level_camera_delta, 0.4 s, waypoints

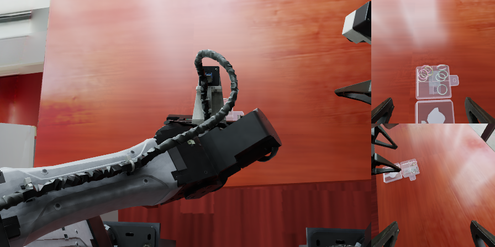R 178 577 270, -73 65 22, 30 1 95, 93. L -41 653 213, -1 78 62, 100 4 -4, 92. Camera 724, -12 94 30, 99 13 0

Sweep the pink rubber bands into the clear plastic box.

R499499500500500501501 L504491501502499496501
